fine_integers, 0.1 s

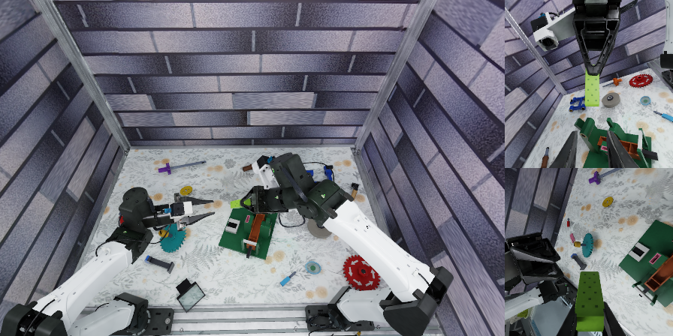R 235 -29 321, 29 71 -65, 33 -71 -63, 23. L 236 81 294, 19 -98 -4, -88 -15 -45, 31. Camera -115 -36 903, 63 -1 -78, -2 -100 0
23513,-2898,32052,-23135,-2567,-5165,2346,23565,8108,29375,11539,-15250,16439,3069

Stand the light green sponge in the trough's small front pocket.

24619,-5977,26973,-26728,616,-4236,0,23566,8108,29377,11516,-15243,16460,3029
